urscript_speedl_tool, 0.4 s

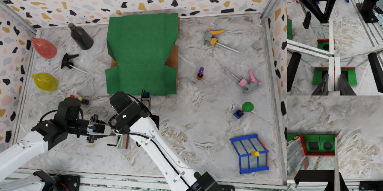R -115 733 86, 1 100 0, 100 -1 -6, 5. L -250 745 76, 83 55 -10, -13 1 -99, 18. Camera 844, -17 95 27, 98 17 0

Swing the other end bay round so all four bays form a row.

speedl(in_tool([0.002, 0.001, 0.000, 0.00, 0.02, -0.01]), a=5) # right
rq_move(255) # right
speedl(in_tool([0.002, 0.001, -0.001, 0.00, 0.01, 0.00]), a=5) # left
rq_move(167) # left
